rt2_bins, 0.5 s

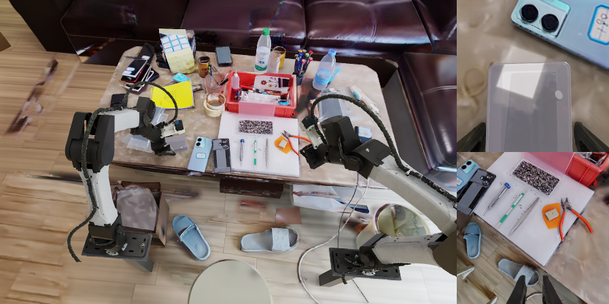R 289 -187 207, 53 36 -77, 57 -82 0, 17. L 400 294 18, 15 -47 -87, -95 -32 0, 84. Camera -198 31 944, 53 3 -85, 7 -100 1

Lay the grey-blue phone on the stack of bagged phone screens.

0 128 128 128 128 128 128 210 123 123 166 128 130 133 23
